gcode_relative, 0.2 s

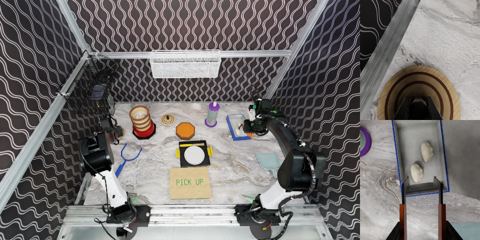R 390 -322 146, 40 -1 -92, -4 -100 -1, 45. L 466 476 30, 66 24 -71, 34 -94 0, 18. Camera -124 53 879, 62 1 -78, 0 -100 -1

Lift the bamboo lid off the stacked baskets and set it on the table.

T1 G91 G1 X0.0 Y0.0 Z0.0 A0.0 B0.0 C0.0 S44.0
T2 G91 G1 X-0.3 Y-0.3 Z-0.4 A0.0 B0.0 C0.0 S42.0
